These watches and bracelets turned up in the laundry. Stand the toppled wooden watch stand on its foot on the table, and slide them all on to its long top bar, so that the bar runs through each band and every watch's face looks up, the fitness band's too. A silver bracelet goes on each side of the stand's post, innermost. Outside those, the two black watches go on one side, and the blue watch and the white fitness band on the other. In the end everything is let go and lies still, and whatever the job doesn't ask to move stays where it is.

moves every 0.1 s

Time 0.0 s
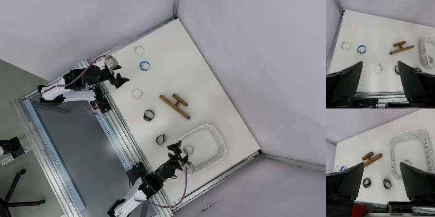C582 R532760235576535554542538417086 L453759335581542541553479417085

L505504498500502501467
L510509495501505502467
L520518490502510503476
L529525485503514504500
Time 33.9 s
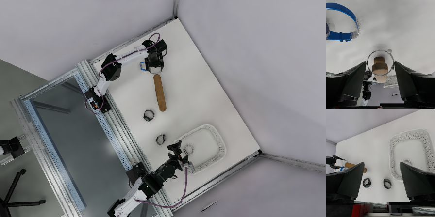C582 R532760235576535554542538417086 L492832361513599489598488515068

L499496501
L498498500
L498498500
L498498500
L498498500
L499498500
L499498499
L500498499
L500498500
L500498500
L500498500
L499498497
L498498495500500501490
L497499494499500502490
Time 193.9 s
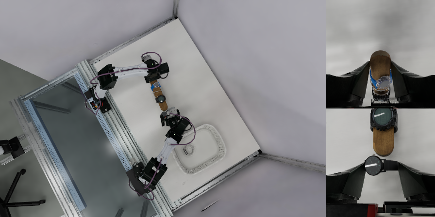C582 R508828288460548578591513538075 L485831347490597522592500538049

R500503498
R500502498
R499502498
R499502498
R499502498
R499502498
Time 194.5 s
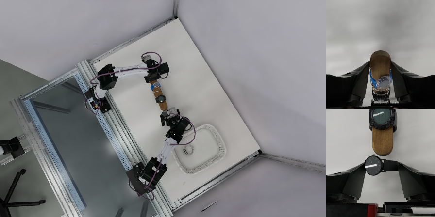C582 R508829288461549578592513538075 L485831347490597522592500538049

R499502498
hold
hold
hold
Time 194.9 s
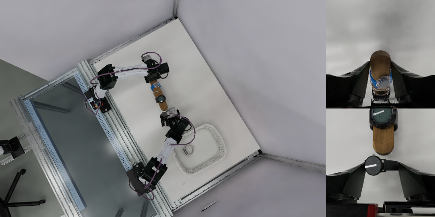C582 R508829288461549578592514538075 L485831347491597522592500538049

hold
R499499502
R497499504
R495499508
R494499512
R494499516
R495498518
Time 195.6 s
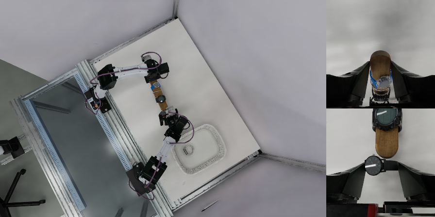C582 R505831289459550576591515539075 L485831347491597522592500538049

R498495521
R500490524503502498490
R501488526503502498490
R500488528504501497490 L500501498
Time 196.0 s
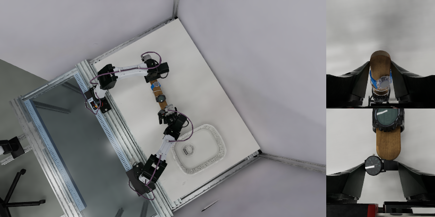C582 R504832291460551576591517536075 L485831348491597524592500539049

R499489526504500497490 L499501497
R498488525505499497490 L500501494
R496489524505499497490 L500501493497501501490
R495489525505498497490 L500501492497501501490
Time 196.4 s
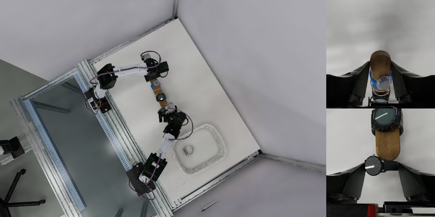C582 R504832294461552576592518535075 L485831350490596525592499540049

R495489524505498497490 L500501492497501501490
R494489525506498497490 L501501491497501500490
R493489524506498497490 L501501489496502500490
R494489523506498497490 L501501488496502500490
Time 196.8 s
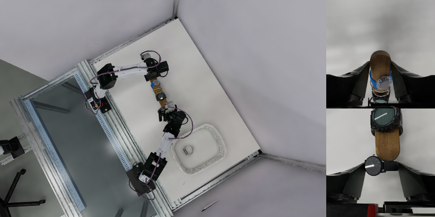C582 R504832295462552576592518534075 L484831351490596527592498540049

R494489522506497496490 L501501488496502500490
R494489522506497496490 L501501487495502500490
R494489521506497496490 L501501487495502500490
R494489521506497496490 L501501487495502500490
R494489521506497496490 L501501487495502500490
R494489521506497496490 L501501487495502500490
R494489521506497496490 L501501487495502500490
R494489521506497496490 L501501487495502500490
R494489521506497496490 L502501487495502500490
R494489521506497496490 L501501487495502500490
R494489521506496496490 L502501487495502500490
R494489521506496496490 L501501487495502500490
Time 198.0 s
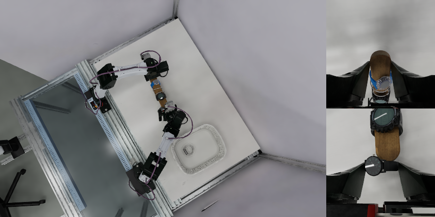C582 R504832295462552576592518533075 L484831351490596527592498540049

R500500500500500500490 L502501487495502500490
L501501487495502500490
L502501487495502500490
L502501487495502500490
R500500499 L501501491495502500490
R500499498 L500501496495502500490
R502498495 L500501498495502500490
R504496493500499499490 L500501500495502500490
R503496493 L500501499495502500490
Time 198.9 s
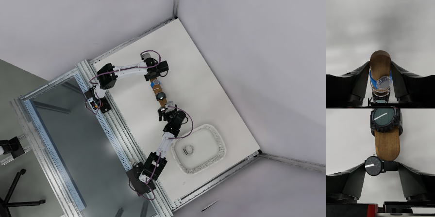C582 R504832295462552576592518534075 L484831351490596527592498540049

R504494494500498498490 L500501499496502500490
R506492494501497498490 L500501499496502500490
R508489494501497498490 L500501499496502501490
R508489495501497498490 L500501500496501501490
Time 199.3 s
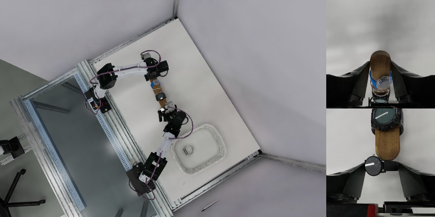C582 R504832294460552575592518536075 L485831351491596526592498538049

R510487496501498498490 L499501500497500501490
R510483499502498497490
R508481503503498497490 L498501501
R507481504504498497490 L498501502
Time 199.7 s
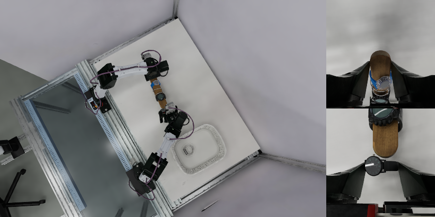C582 R505833293460554574591518536075 L485832350491597524593499538049

R506482504504498498490 L498500502
R506483504504498498490 L498500502
R506483504504498498490 L498500502
R506482504504499498490 L498500502
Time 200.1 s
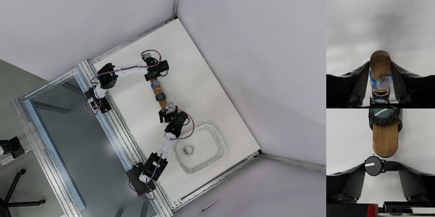C582 R505832293460554574591517537075 L485832350491597524593499538049

R505484504504499499490 L498500502
R502488502 L498500501
R500491501 L498500501
R499492501 L498500501
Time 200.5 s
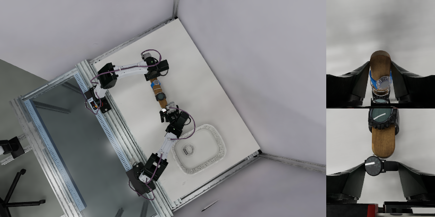C582 R506830293460553575591516538075 L485832350491597523592500538049

R500494501 L498500501
R500495501 L498500501
R500498501 L498500501
L498500501
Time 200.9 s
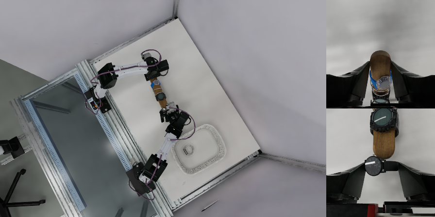C582 R506828294460552575591515538075 L485832350491597523592500538049

L498500501
L498500501
R500501500499500499490 L498500501
R500501500498500499490
R500500501496500498490
R500500502495500497490 L498500501
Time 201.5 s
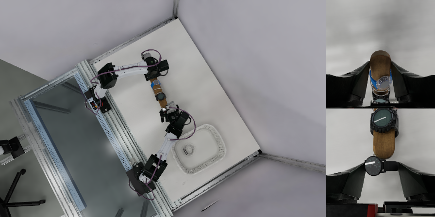C582 R507827294460552575591515538075 L485832350491597523592500538049

R500502502495501496490 L498500501
R499506500494501496490
R498509498494501497490
R498508498495501498490
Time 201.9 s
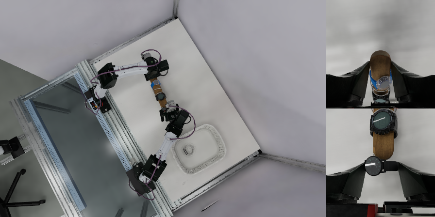C582 R507826294461555574591514538075 L485832350491597523592500538049

R500507499497501498490
R500507499497501498490
R500506499
R499505499
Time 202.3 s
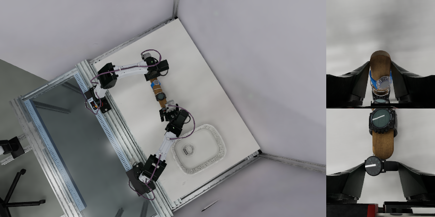C582 R507827294462557573592514537075 L485832350491597523592500539049

R499504500
R500503500
R500503500
R500502500
R500502500
R500502500
R500502500
R500502500
R500502500
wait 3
R499502501
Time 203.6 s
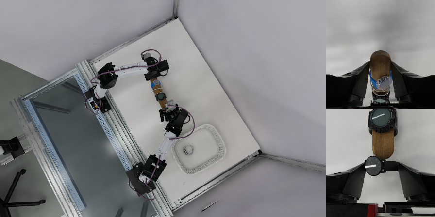C582 R507828294463558572592513537075 L485832350491597523592500539049

R499501502
R498500504
R497499506501500501490
R496498508
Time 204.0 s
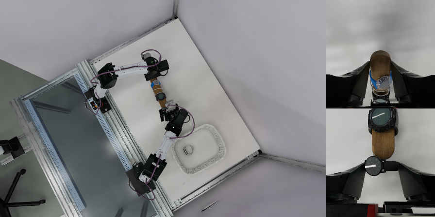C582 R506829294462558572592514537075 L485832350491597523592500539049

R496498510
R496497511
R497496512
R498496512
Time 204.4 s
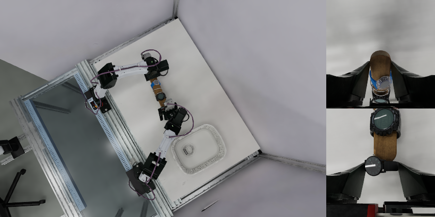C582 R505829296461558571591515538075 L485832350491597523592500539049

R499496512
R500496511
R500496509
R501496508
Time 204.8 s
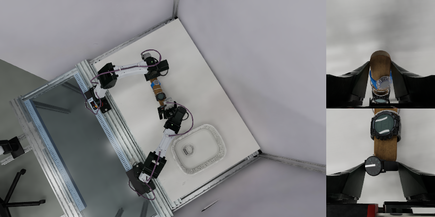C582 R504829298461558571591515538075 L485832350491597523592500539049

R501496507
R502497506
R502497505
R502497505
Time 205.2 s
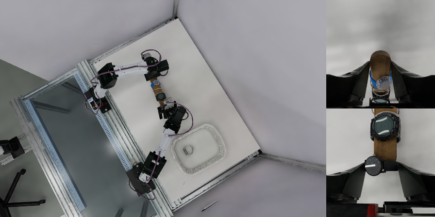C582 R504829298461558572591515538075 L485832350491597523592500539049

R502497505
R501498504
R501498502
hold
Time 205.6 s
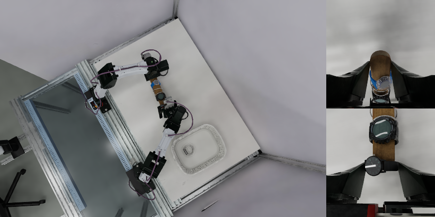C582 R504828300462557573592514537075 L485832350491597523592500539049

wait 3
R500500500
R499500502
R498500504500499500490
R497500506
R496500508
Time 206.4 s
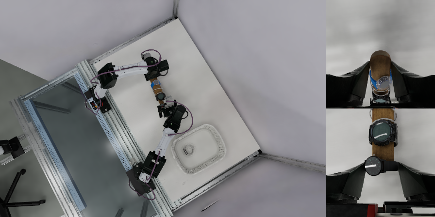C582 R504828301462557573592513537075 L485832350491597523592500539049

R496501508
R496502507
R497502507
R497503506
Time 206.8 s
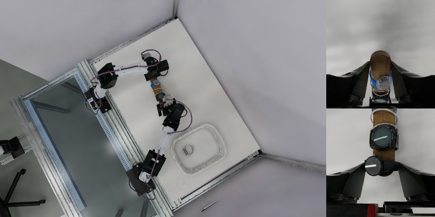C582 R503828303462557573592514538075 L485832350491597523592500539049

R498502505
R499501503
R500501502
R501500502
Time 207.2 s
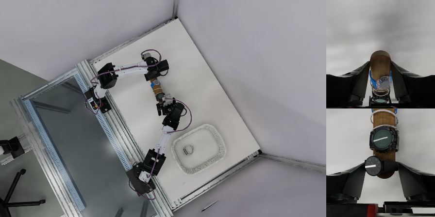C582 R502828304462557572592514538075 L485832350491597523592500539049

hold
hold
hold
hold
hold
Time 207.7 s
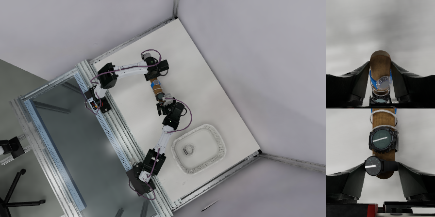C582 R502829304462557572592514538075 L485832350491597523592500539049

R500500500500499500514 L500500493500500500537
R500500500500499500511 L501500487500501500537
R500494500500499500510 L503493489500500499530
R500489499 L514481497502500494500
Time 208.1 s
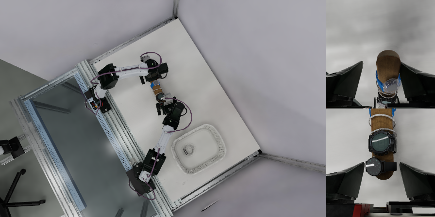C582 R503827305462557573592513538085 L481834346484597519593508537085

R501477499 L517465504503499492500
R501467497 L518451507504499492500
R501462495 L520446508505499491500
R500462492 L518450508505499491500
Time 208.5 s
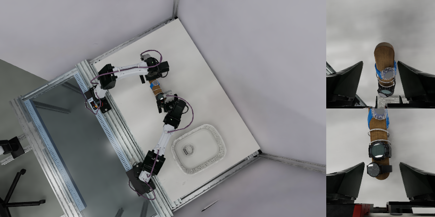C582 R504819308462556574592512538085 L482826346484597519593508537085

R500469484496501502500 L513465506504499492500
R501474478495503502500 L512474506504499492500
R508474467494509502500 L515480507505499492500
R517470459493515501500 L518481508505499490500
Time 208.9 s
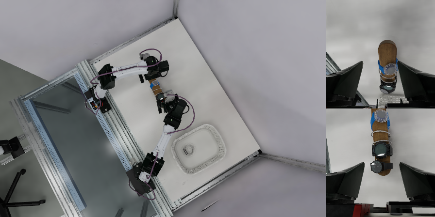C582 R505813306464558573593514535085 L480823345482597518592511537085

R517473463494514500500 L520481509505499489500
R519484456492517501500 L521482509505499489500
R518498452490519503500 L519483508505499490500
R513509456489516504500 L514488507504499492500
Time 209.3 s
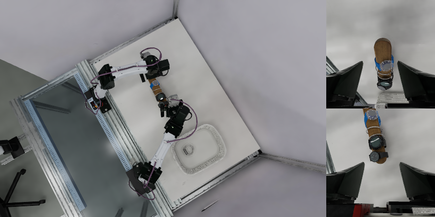C582 R511805297476560576597513521085 L483820346486597520593505538085

R517509454489518504500 L509493505504499494500
R520505454490520502500 L505495504503500496500
R515505459491517502500 L503495503503500497500
R517504455491518502500 L500496502
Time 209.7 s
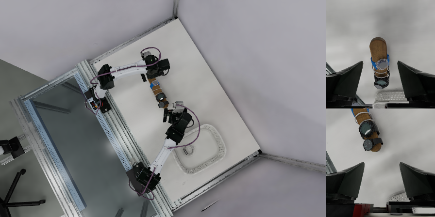C582 R517806288487565575599515504085 L485818347491597522592500538085

R519505454491519502500 L499498501
R514509458491516502500 L498500500
R516510454490518502500 L497502500
R516510453490520502500 L497503500
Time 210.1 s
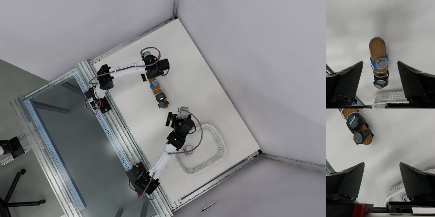C582 R523807280498568573598515488085 L486817347492597523592499538085

R512510458491517502500 L497503499
R515510454490519503500 L498503499
R517510452490520502500 L498502499
R512511457491516503500 L499502499
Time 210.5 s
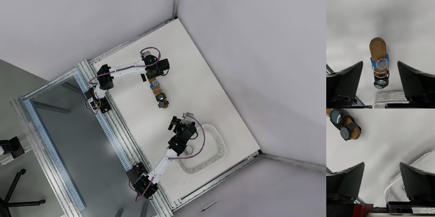C582 R530808271510572568595514471085 L485818347491597523592499538085

R513513452490518503500
R514513452490519503500
R509513457491516503500
R511514453490518503500
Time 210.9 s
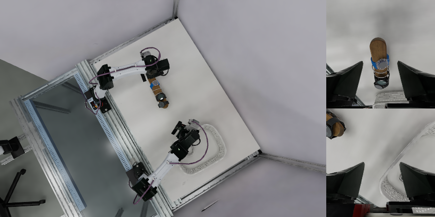C582 R536810261520576562589513456085 L485818347491597523592500538085

R512514451490519503500
R509513457491517503500
R511514453491518503500
R511515452490519503500
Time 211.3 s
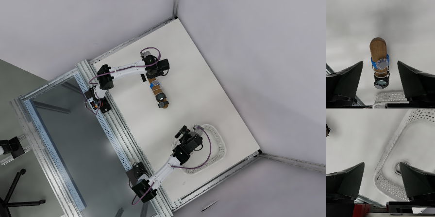C582 R541812252528580554581511442085 L485818347491597523592500538085

R507514457491516503500
R509515453490518503500
R508515454491518503500
R506515457491517503500
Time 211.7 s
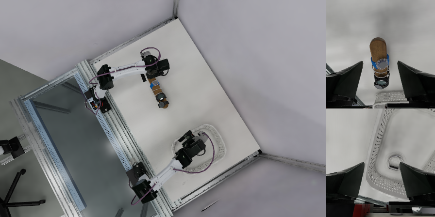C582 R547815243535582544571508430085 L485818347491597523592500538085

R505514458491516503500
R503512463492514502500
R501513466493512503500
R499513468493511503500
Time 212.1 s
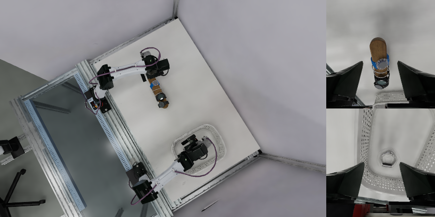C582 R551816236540584537562504422085 L485818347491597523592500538085

R498512472494510503500
R496512476494508503500
R495512477494507504500
R495513477494507504500
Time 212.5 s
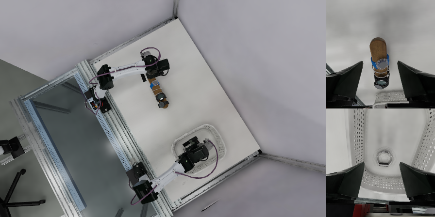C582 R553817233543584533557503418085 L485818347491597523592500538085

R495513476494507504500
R495514476494507504500
R493514479495506504500
R492514482495505505500
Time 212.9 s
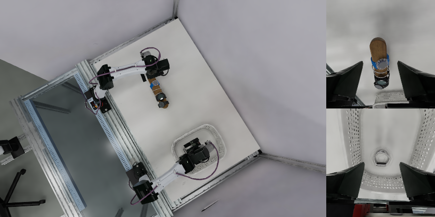C582 R554817231544584530554502416085 L485818347491597523592500538085

R491514484495504505500
R491513485495503504500
R491513485495503504500
R491513485496503504500
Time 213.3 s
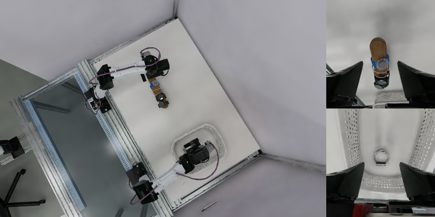C582 R554818230544585529553501415085 L485818347491597523592500538085

R491511487496502504500
R494506491497502503500
R496501496
R498499499
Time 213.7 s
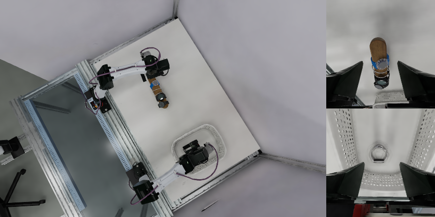C582 R552821227542587525551500414085 L485818347491597523592500538085

R499498500
R499498501
R500498501
R500498501
R500498501
R500498501
R500498501
R500498501
R500498501
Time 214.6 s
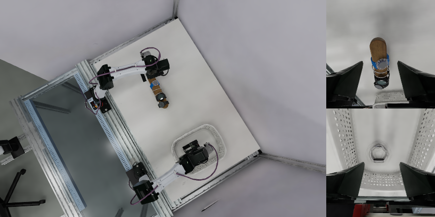C582 R552821227542588524551500414085 L485818347491597523592500538085

hold
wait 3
R499503502
R498506503
R496514505
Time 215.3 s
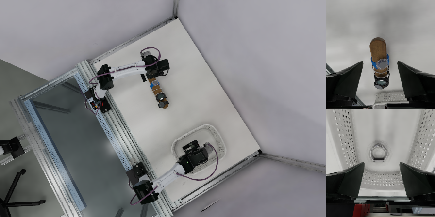C582 R551821226541588524551500414085 L485818347491597523592500538085

R496521507501500499500
R499528508
R504531507502500497500
R508522506502501496500
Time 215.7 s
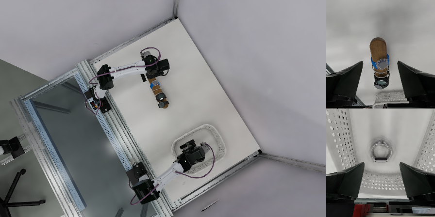C582 R548829227539589524551501414085 L485818347491597523592500538085

R511522506502501496500
R511523506502501497500
R508527505
R506527504
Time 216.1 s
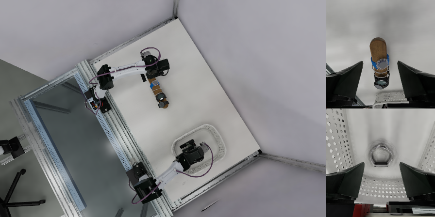C582 R549835227541588525551501414085 L485818347491597523592500538085

R507522504
R507518504
R507516504
R505515503
